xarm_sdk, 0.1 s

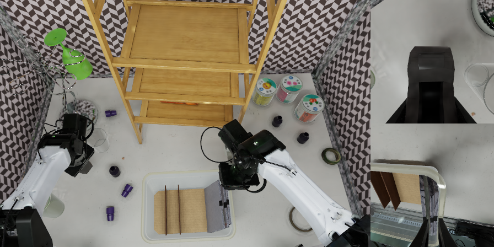R 220 -130 158, -11 18 -98, 6 -98 -19, 14. L 327 353 92, 17 29 -94, 86 -51 0, 52. Camera 15 -3 941, 47 0 -88, -2 -100 -1
right.set_servo_cartesian([220.5, -129.6, 157.8, -169.0, 5.4, 4.3])
right.set_gripper_position(128)
left.set_servo_cartesian([327.4, 353.1, 92.3, -179.8, -19.7, 59.2])
left.set_gripper_position(465)

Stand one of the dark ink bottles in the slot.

right.set_servo_cartesian([226.6, -158.1, 164.5, -169.3, 3.1, 5.8])
right.set_gripper_position(125)
left.set_servo_cartesian([305.4, 323.3, 111.7, -180.2, -20.0, 54.8])
left.set_gripper_position(431)
